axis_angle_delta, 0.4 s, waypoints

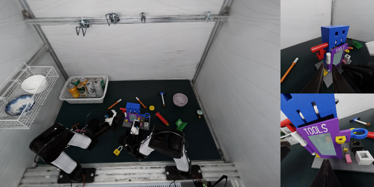R 276 -12 68, 98 1 -21, -5 -95 -30, 0. L 302 63 127, 64 -76 -12, -76 -64 -1, 18. Camera -138 -58 879, 65 -1 -76, -2 -100 -1

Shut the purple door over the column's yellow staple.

right position: 1.7 -1.4 0.5; rotation: -0.62 0.71 0.34 3.9
left position: -1.3 0.8 -3.9; rotation: 0.60 0.79 0.13 14.2; gripper: 1.8
